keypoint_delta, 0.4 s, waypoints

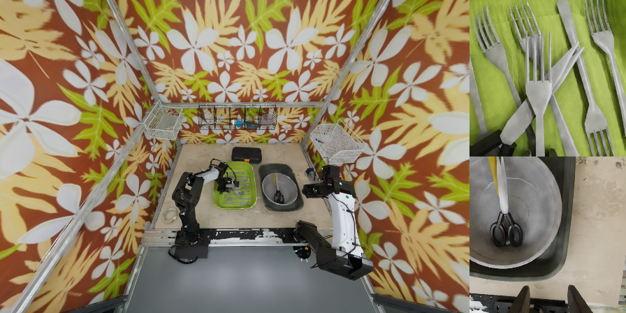R 396 689 308, -4 93 35, 100 1 9, 35. L -49 874 401, 36 93 -9, -23 0 -97, 18. Camera 893, 0 78 63, 100 0 0

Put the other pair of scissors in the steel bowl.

R499500501508501499499499497 L494455501500499505497500489
